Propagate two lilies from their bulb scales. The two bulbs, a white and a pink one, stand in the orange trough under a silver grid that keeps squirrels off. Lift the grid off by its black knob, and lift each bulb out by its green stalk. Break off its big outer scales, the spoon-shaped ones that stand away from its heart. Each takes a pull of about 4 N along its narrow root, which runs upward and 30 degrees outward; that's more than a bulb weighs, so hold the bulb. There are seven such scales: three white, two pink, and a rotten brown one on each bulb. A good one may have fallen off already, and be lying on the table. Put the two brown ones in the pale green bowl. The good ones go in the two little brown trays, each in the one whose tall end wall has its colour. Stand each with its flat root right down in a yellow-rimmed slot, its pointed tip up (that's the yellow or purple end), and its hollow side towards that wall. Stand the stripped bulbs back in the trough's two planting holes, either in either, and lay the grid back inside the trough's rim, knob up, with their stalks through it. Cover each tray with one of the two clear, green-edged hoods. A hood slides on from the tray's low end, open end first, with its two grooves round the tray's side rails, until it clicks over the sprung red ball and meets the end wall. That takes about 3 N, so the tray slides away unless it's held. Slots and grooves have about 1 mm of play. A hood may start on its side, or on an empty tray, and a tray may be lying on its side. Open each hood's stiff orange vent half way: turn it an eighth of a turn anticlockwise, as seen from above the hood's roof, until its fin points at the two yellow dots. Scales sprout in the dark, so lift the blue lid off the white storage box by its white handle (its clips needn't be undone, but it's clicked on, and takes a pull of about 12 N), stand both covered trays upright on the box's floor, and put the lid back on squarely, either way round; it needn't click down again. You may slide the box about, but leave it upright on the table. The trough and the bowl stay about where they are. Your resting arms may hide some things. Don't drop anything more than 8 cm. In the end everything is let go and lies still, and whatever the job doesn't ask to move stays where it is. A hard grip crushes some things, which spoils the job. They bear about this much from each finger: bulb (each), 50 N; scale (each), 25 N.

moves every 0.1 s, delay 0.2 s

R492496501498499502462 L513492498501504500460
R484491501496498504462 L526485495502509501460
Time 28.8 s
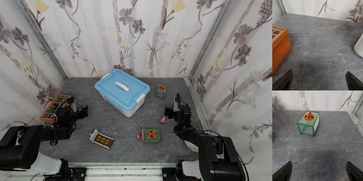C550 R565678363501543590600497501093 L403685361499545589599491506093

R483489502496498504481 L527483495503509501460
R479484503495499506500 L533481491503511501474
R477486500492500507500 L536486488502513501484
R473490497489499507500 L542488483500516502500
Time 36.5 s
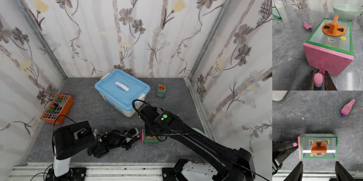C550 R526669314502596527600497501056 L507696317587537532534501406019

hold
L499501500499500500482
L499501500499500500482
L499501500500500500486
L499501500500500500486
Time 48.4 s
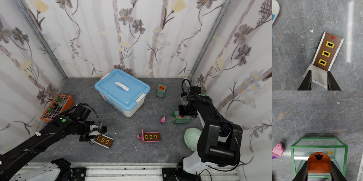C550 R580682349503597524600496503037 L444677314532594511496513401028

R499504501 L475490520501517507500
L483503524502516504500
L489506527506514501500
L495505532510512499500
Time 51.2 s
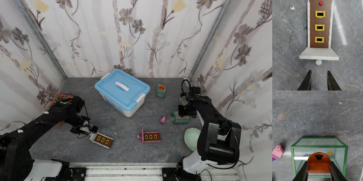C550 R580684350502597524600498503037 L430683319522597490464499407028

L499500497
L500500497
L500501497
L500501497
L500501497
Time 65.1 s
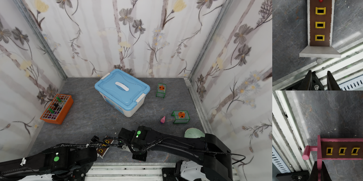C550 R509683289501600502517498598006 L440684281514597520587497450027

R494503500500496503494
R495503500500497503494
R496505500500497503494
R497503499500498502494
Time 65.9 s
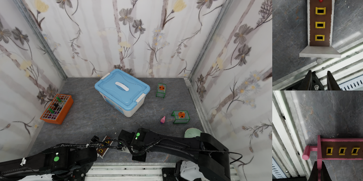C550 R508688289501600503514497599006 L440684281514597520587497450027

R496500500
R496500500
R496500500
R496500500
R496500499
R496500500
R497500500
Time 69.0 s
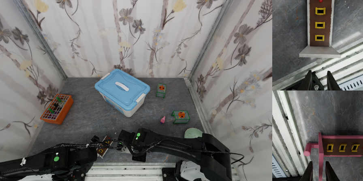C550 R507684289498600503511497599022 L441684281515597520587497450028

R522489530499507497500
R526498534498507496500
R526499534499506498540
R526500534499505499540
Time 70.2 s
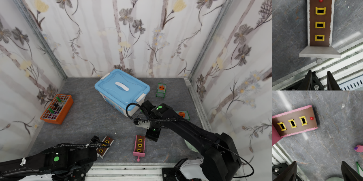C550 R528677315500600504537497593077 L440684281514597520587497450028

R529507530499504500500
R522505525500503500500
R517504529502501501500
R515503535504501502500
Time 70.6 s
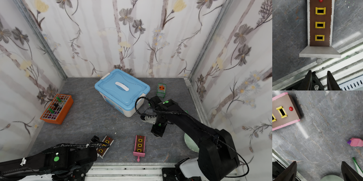C550 R538680322502600501543499590077 L440684281514597520587497450028

R519505543504503502500
R515504536503502501500
R511505533503501501500
R508505531503500501500
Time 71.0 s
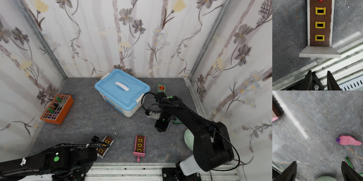C550 R544684330502600500548499588077 L440684281514597520587497450028

R509505531503500501500
R509505529503501501500
R507503523503500501500
R506501520503500501500
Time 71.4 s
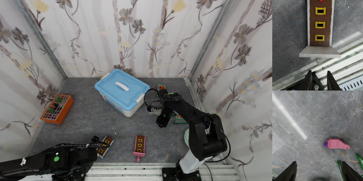C550 R547687338502600500550499587077 L440684281514597520587497450028

R505501518503500501500
R505500517503500501500
R505501516
R505501516
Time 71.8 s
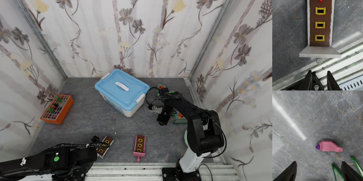C550 R548689342501600501550499587077 L440684281514597520587497450028

R505501516
R504500515
R503498512
R502497510
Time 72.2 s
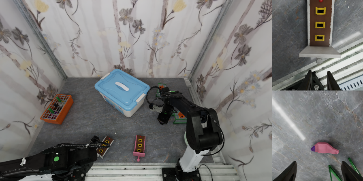C550 R550690344501600501550499587077 L440684281514597520587497450028

R502496509
R501496509
R501496508
R501498506
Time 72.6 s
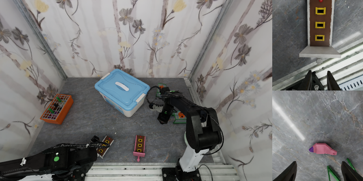C550 R550690345501600501550498587077 L440684281514597520587497450028

R501499502
hold
hold
hold
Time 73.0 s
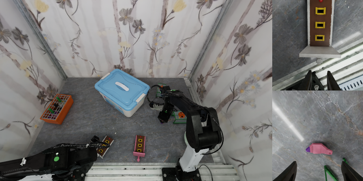C550 R550690346501600503550497587077 L440684281514597520587497450028

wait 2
R500509500
R500517499
R500519499
R501521496
R501519496
R501518496
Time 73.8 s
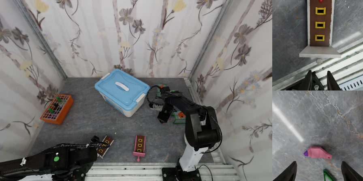C550 R550693347500600504550497587077 L440684281514597520587497450028

R502516495
R502515495
R502513495
R501513495
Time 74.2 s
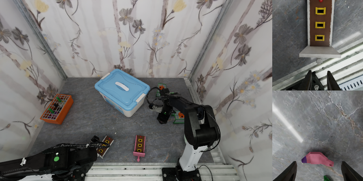C550 R550697347500600504550496587077 L440684281514597520587497450028

R501514494
R501512493
R501509493498500500495
R501507494498500500495
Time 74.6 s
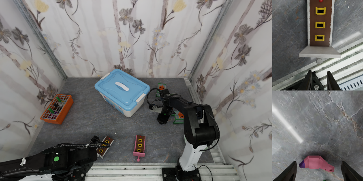C550 R550699348500600504550496587077 L440684281514597520587497450028

R501506494498500500495
R501506493
R501505494
R501504494
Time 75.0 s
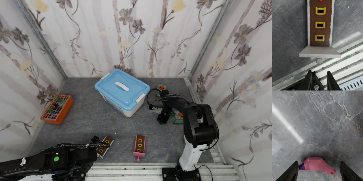C550 R550700348500600504550496587071 L440684281514597520587497450028

R501503496
R501502497
R500501499500500500495
R500500500500500500495
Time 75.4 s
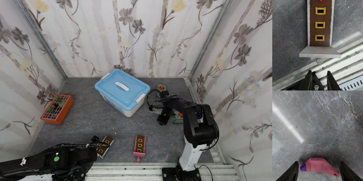C550 R550701346500600503550498587071 L440684281514597520587497450028

R500499500500500500495
hold
hold
hold
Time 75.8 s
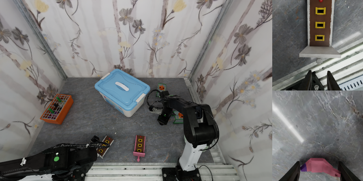C550 R550701346500600503550498587064 L440684281514597520587497450028

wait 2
R500499500500500500495
R500499500500500500495
R500499500500500500495
hold
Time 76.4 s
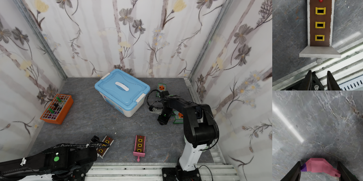C550 R550701346500600503550498587061 L440684281514597520587497450028

hold
hold
R500499500500500500506
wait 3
R499485502502500500500 L494498502496500501517
R499470503504500500500 L488497505492501503517
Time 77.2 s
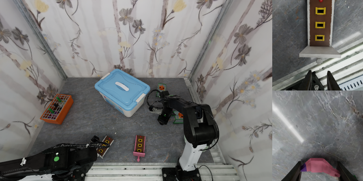C550 R550701346500600503550498587060 L440684281514597520587497450028

R499464505506500500500 L487496504491502504509
R492454505510502500500 L486492499486506501500
R486451502511504499500 L487487496482509497500
R486458499509505499500 L488486496482508496500
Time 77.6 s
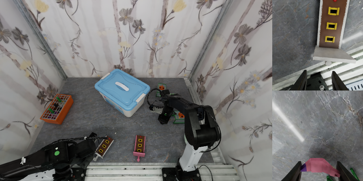C550 R551696346500600503550497587060 L436684284510598516589498455044

R482459496511507499500 L492484493484510491500
R482460494512510499500 L496482491485512487500
R480459492514512500500 L497480493486510484500
R478459490516514502500 L500476496490510481500
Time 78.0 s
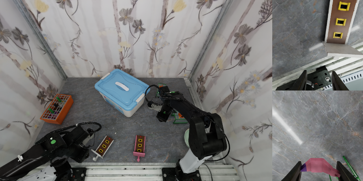C550 R545684344500599512552490585060 L430681286513599502590490457044

R478461489517515503500 L503474497493511477500
R483469491515514503500 L506476497496510478500
R480474493515516506500 L507473500501508476500
R477477495517517508500 L508469504505507474500
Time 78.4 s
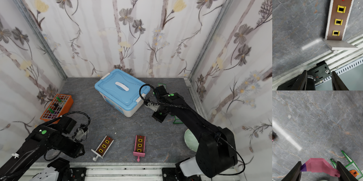C550 R537671340498597525558481579060 L426676288527596495588474460044

R469481499519518511500 L506465511509502472500
R464481505521518515500 L507463515512501472500
R462483511521519518500 L508464517514500473500
R460484513521519521500 L507463521516497473500
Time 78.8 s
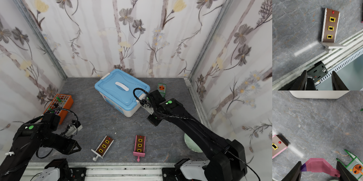C550 R529666335495593536567476571060 L424670291544590501583459461044

R458482512521519524500 L509466524512494474500
R457479511521518526500 L511470527508491474500
R457475509519518528500 L517478525499491476500
R458472507518517530500 L520484524492489478500
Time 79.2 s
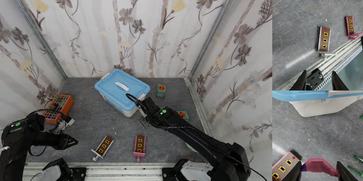C550 R515666333485585550579480558060 L422664298562577514576446465044

R459471504516516531500 L521488524487488480500
R461470501515516532500 L522489524485487481500
R459471501513515534500 L522491524483487481500
R458472501511514535500 L523492523482486482500
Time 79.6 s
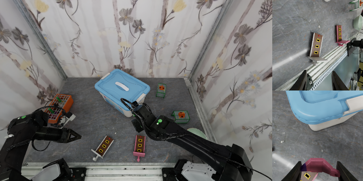C550 R505664330475577558586491550060 L427664302571569510570432478044

R456477502509514536500 L524493522480487483500
R453479502508513536500 L524494521479487483500
R451487503506512535500 L524495519479488484500
R450494504505511534500 L523494518479488485500
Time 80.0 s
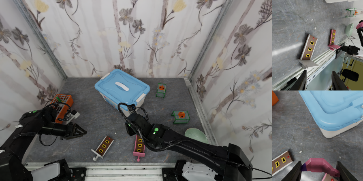C550 R493662326462566564590511543060 L432666306578562504563422500044

R460493506504510530500 L520492515484490487500
R461493504504509530500 L520493513484491488500
R460492503504509532500 L521493512483491488500
R463493501503508529500 L520494511484493489500
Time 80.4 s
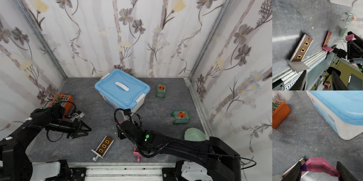C550 R480668324452558566588530538060 L438668309583556499555420522044

R466497497502507530500 L521495510482493489500
R469494496501507531500 L521495509482493489500
R473492496501506529500 L520494509483493490500
R477490495501506527500 L519494508483493490500
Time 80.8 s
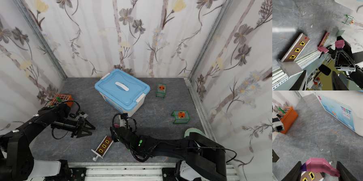C550 R470674322445551566582546534060 L442670310585552494550422538044

R481486496501506526500 L519495507483494490500
R484486496501506524500 L518495506484495491500
R489485499501505520500 L515493505488496491500
R492485499501505518500 L514492505489496492500
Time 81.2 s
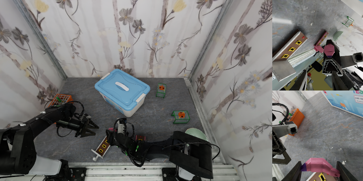C550 R464678318437542565573560531060 L447672311587548489545429554044

R493486499501505517500 L513491505490496492500
R494489498501504515500 L514492504490496492500
R496489499501504513500 L513492504490496492500
R498487501502504511500 L513492504490497492500
